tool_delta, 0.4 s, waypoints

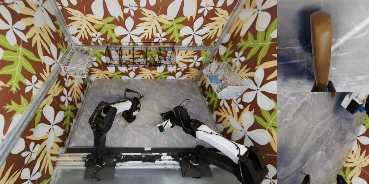R 183 748 374, -50 67 56, -45 -75 49, 30. L -74 865 389, -8 99 -8, 72 0 -69, 10. Camera 884, 0 78 63, 100 0 0

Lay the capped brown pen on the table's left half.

R500500500500500500501 L500500500500500500522
